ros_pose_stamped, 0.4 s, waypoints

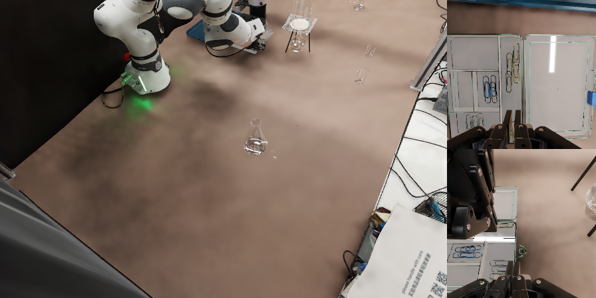R 286 -106 24, -1 64 -76, 100 1 0, 3. L 246 -37 35, 0 0 -100, 0 100 0, 7. Camera 845 -1142 900, -36 44 -82, 83 55 -7
right_pose: {position: {x: 0.2863, y: -0.1058, z: 0.0235}, orientation: {x: -0.661, y: -0.667, z: -0.241, w: 0.244}}
right_gripper: {position: 0.0026}
left_pose: {position: {x: 0.2465, y: -0.0375, z: 0.0352}, orientation: {x: 0.000, y: 1.000, z: 0.002, w: 0.001}}
left_gripper: {position: 0.0073}

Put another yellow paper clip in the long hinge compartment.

right_pose: {position: {x: 0.2863, y: -0.1055, z: 0.0233}, orientation: {x: -0.664, y: -0.664, z: -0.242, w: 0.244}}
right_gripper: {position: 0.0000}
left_pose: {position: {x: 0.2463, y: -0.0354, z: 0.0385}, orientation: {x: -0.001, y: 1.000, z: 0.002, w: 0.000}}
left_gripper: {position: 0.0068}
